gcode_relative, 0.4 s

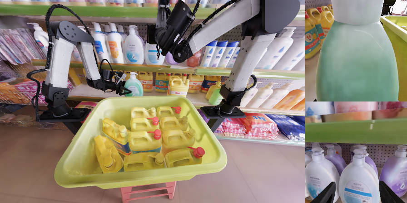R 226 -55 509, 98 8 15, 8 -100 0, 66. L 231 124 177, -1 -97 -24, -100 0 3, 62. Camera -326 -5 495, 79 -5 -61, -5 -100 2

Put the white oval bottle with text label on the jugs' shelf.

T1 G91 G1 X10.6 Y-3.2 Z-1.0 A-0.2 B0.5 C-0.7 S66.3
T2 G91 G1 X1.4 Y1.3 Z-13.1 A0.1 B-0.1 C-0.1 S20.6
